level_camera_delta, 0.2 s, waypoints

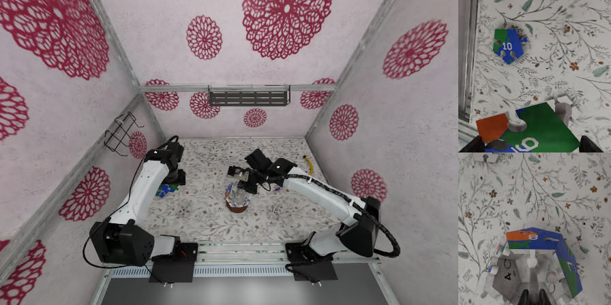R 49 599 295, -53 84 12, 21 0 98, 10. L -276 604 310, -30 95 11, 94 27 22, 76. Camera 799, 0 77 64, 100 0 0

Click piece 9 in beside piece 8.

R510520491493501491490 L537485495516503500459
